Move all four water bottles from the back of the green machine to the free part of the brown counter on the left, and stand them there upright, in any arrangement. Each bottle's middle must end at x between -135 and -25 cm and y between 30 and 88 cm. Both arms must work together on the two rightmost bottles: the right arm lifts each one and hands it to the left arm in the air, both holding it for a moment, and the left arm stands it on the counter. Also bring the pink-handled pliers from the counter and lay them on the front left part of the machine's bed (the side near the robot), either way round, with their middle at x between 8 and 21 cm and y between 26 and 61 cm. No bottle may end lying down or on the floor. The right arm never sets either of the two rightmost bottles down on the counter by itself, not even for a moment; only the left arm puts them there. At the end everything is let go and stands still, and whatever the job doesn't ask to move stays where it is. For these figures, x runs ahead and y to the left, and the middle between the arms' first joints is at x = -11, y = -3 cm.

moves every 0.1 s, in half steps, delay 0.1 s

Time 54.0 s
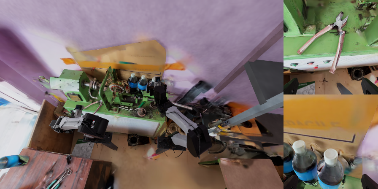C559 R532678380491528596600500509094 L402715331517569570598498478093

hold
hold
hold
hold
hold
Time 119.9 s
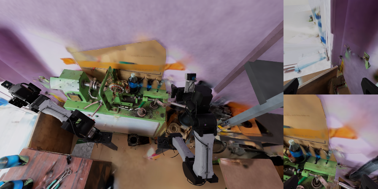C559 R559630343490535593599501510093 L331653351419530550552499585093

L653486679499562498500
L669486664498562499500
L685490647497562497500
L698488626498562499500
L709488607498562499500
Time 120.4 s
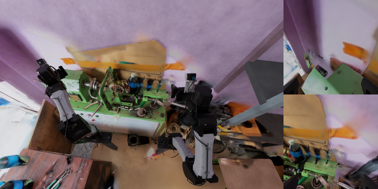C559 R559630343490535593599501510093 L369647388452528583586499551093

L715492584498560499500
L719490562498560499500
L717488540498558499500
L713488518498556499500
L708488499498556499500
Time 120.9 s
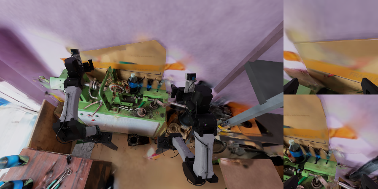C559 R559630343490535593599501510093 L418644402494528596600499506093

L698490481496554499500
L688492465496550501500
L676492454496548501500
L663496445496546501500
L645496438496542501500
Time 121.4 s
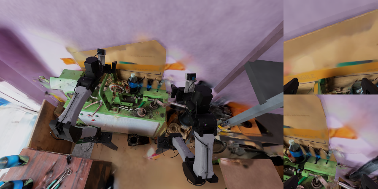C559 R559630343490535593599501510093 L460640396532527591594499467093

L629496434498538501500
L614496434498536501500
L598496435498532501500
L581494440498528501500
L566496446498522501500
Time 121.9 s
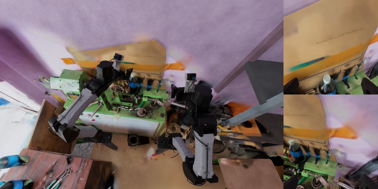C559 R559630343490535593599501510093 L485638382555527579582499443093

L551500454498518501500
L536502465496512501500
L519502480496508501500
L507504490
L501506498
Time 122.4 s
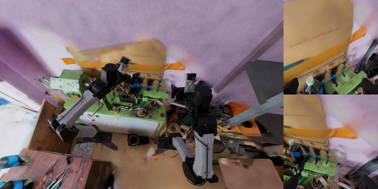C559 R559630343490535593599501510093 L493637375563527573576499435093

L499510498
L499508498
L499508498
L500508500
L500506500
L500504500
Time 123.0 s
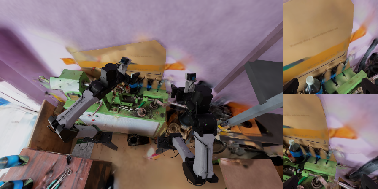C559 R559630343490535593599501510093 L493637375562528573576499435093

hold
hold
hold
hold
L501526510502484499500
L500552521502470499500
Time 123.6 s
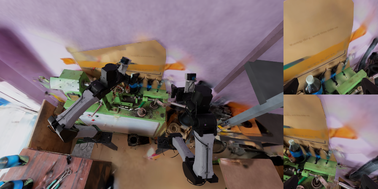C559 R559630343490535593599501510093 L493638375562528573576499435093

L499578532502456499500
L489588543504446499500
L485580550507440496500
L482578555507438496500
L482580553507436496500
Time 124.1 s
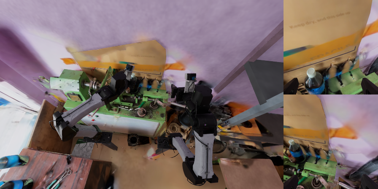C559 R559630343490535593599501510093 L495653379542529586590501456093

L479580550507436496500
L477582544509436495500
L474578541509440495500
L475560530507452496500
L476550524507458496500
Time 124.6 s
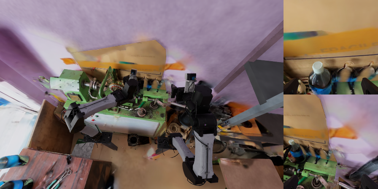C559 R559630343490535593599501510093 L495668386513526596599502486093

L476544519505462496500
L480548516504466499500
L484548515502470501500
L486534510502476501500
L488526508504478501500
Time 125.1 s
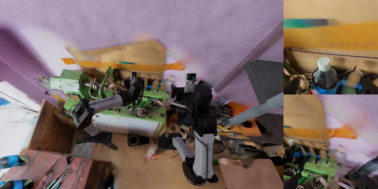C559 R559630343490535593599501510093 L494675389498524597600502502093

L490520507504480499500
L492522509504480501500
L492526509502482501500
L492528509502482501500
L491524507502484501500
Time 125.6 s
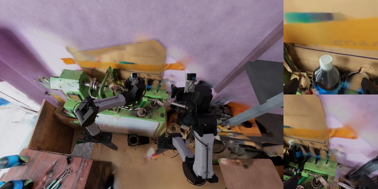C559 R559630343490535593599501510093 L493678390490523597599501510093

L491516505502488501500
L492512502501490504500
L492510500501492504500
L494510500501494504500
L494514500499494504500
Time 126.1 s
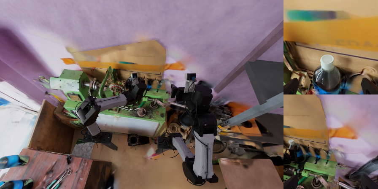C559 R559630343490535593599501510093 L493678391487522597599500513093

L496514499499496504500
L496512499
L498508499
L498506499
L498506499
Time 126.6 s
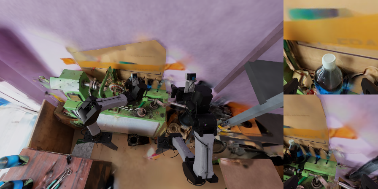C559 R559630343490535593599501510093 L492679391485522596599501515093

L498506501
L498506501
L498506501
L500506500
L500504500
L500504500
hold
L495516526500500500492
L490526553500500500492
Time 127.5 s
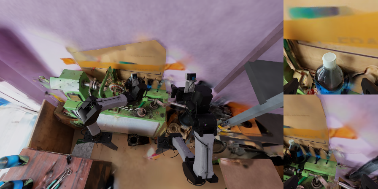C559 R559630343490535593599501510093 L492680391485522596599501515091

L489530557500500500495
L487524562500502500490
L494510558501504498490
L500500552501506498485
L504494549503506497490
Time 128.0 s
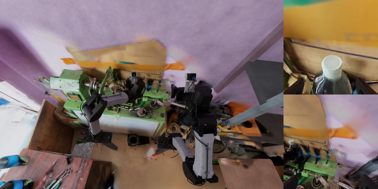C559 R559630343490535593599501510093 L489688401482523596598503517072

L508484541503506495489
L508476535505504495494
L508476529505504495500
L507478523505504496500
L505480519503502497460
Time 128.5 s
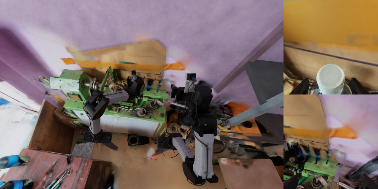C559 R559630343490535593599501510093 L489689406484524596599503516062

L504480515503502497460
L504478515503502495460
L502482514503500497461
L501484512503502497462
L501486512503502497464
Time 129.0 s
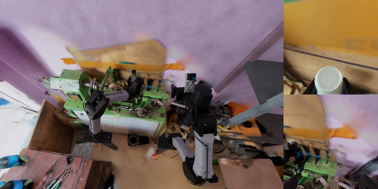C559 R559630343490535593599501510093 L489688407484523596599503516035

L502488508501502498465
L502492506501502498467
L501494504501500498468
L501496504501500498469
L501498504501500498471
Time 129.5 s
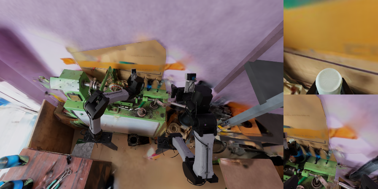C559 R559630343490535593599501510093 L489687407484522596599503516029

L501498504501500498472
L501498504501502498472
hold
L505488503504502499490
L509478504508502500490
L514462504511502501490
L516448506511502501490
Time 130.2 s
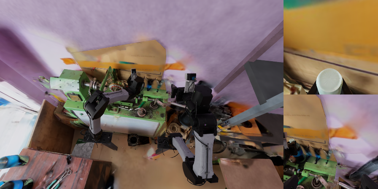C559 R559630343490535593599501510093 L489687407484522596599502516028

L520428505513500501490
L524410504514500498490
L524384504515500496490
L523358502518502491490
L523324500522502483490
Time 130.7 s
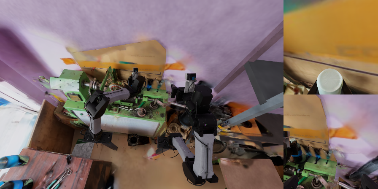C559 R559630343490535593599501510093 L491686408483527595598514514027

L520326498529500477490
L516330499535496471490
L513334501541494468490
L510336499542494465490
L510338499544492465490
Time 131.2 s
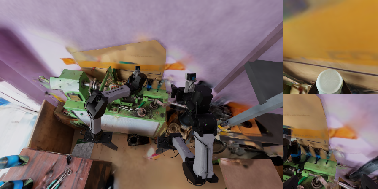C559 R559630343490535593599501510093 L492685408484533593598520509027

L510338499544492465490
L505342503544490465490
L501352504543490463490
L497324505541490463490
L495334504540490464490
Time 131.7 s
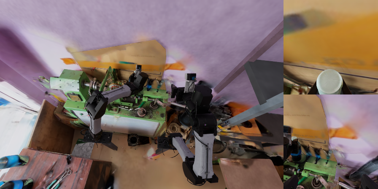C559 R559630343490535593599501510093 L495680407485531594598520509026

L491348505538490464490
L487328504536494465490
L483354507531494468490
L483330505527496471490
L483354505527496471490
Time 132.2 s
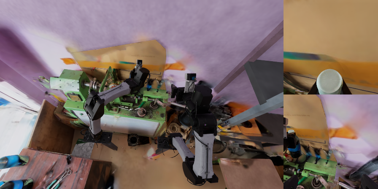C559 R559630343490535593599501510093 L497664407487527595598516509026

L483346492523512471490
L484348480517528472490
L487354468510542476490
L491368455504550484490
L499394440498556494490
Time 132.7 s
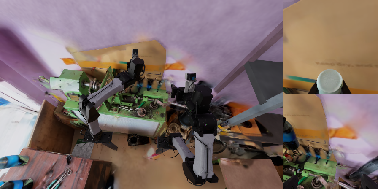C559 R559630343490535593599501510093 L493636404503520598600502497026

L514422434494560500490
L520432424490556503490
L518428416490550503490
L496420407494538502490
L474414401498530499490
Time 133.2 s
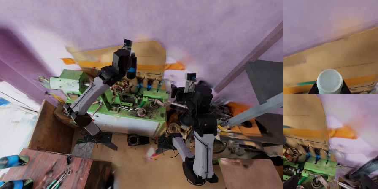C559 R559630343490535593599501510093 L490617390527524593596502472026

L450418398499524498490
L440426399498520499490
L441456417498516499490
L449484440494514502490
L461510459492512502490
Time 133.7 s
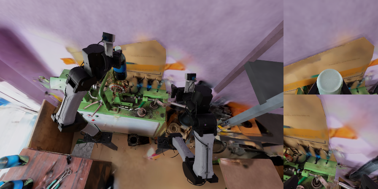C559 R559630343490535593599501510093 L472597369534519592594500465026

L488522487491512505490
L493524496492510502490
L487518498494506500490
L473514491497502497490
L482510497
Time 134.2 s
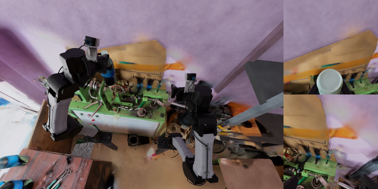C559 R559630343490535593599501510093 L459598362531523592595501468026

L477512498498500499490
L476514509498496499490
L471520516494492500490
L488520524494496500490
L484518525496494499490
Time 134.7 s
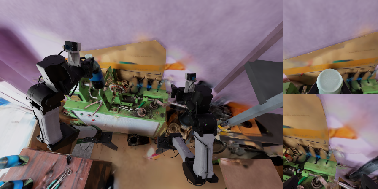C559 R559630343490535593599501510093 L443597354519522596598501480026

L477514527495490497490
L462510527497484497490
L478510533497490497490
L475508536499490496490
L472506541499490496490
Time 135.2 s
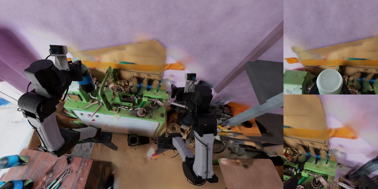C559 R559630343490535593599501510093 L429598350503523597600502496026

L466504547499488496490
L482506553499496498490
L491504557499500496490
L496504559501504496490
L493504562500502494490
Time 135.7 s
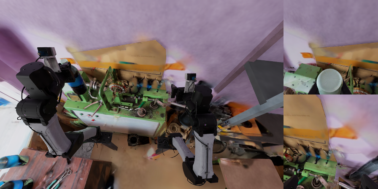C559 R559630343490535593599501510093 L419598348488523596599501512026

L491504565501502496490
L496504566501506496490
L498502567501506496490
L498504567501508496490
L496502568501508496490
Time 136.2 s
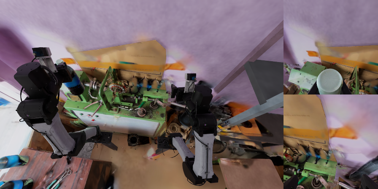C559 R559630343490535593599501510093 L415598347481523595598501519026

L493502569501506496490
L497502570501508498490
L501502570501510498490
L506502571501512496490
L506502571501512496490
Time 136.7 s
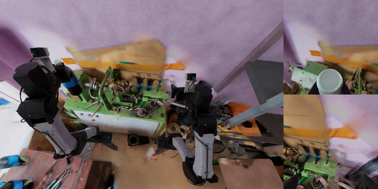C559 R559630343490535593599501510093 L413598347478524595597501522026

L506502571501512496490
L506502571501512496490
L505498561503510497490
L503492553506508498490
L501480533510504499490
L501470512515502500490
